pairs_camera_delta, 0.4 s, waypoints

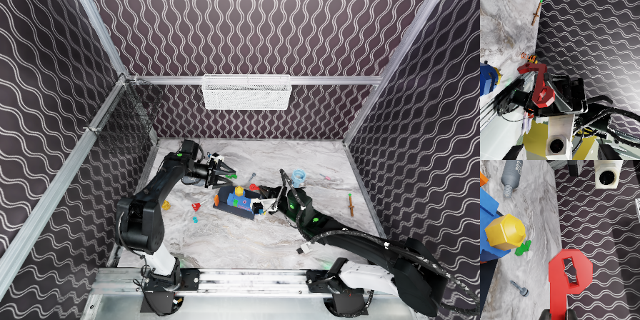R 85 114 777, -63 -39 67, 12 -90 -42, 9. L -35 66 751, 97 21 11, 24 -78 -58, 51. Camera 890, 0 -62 -79

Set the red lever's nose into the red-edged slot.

R: position x=-18 y=-34 z=-27 rotation rx=+10.0 ry=-4.7 rz=-1.6 grip=-9 | L: position x=+4 y=-2 z=-14 rotation rx=-1.7 ry=+3.7 rz=-1.9 grip=-1
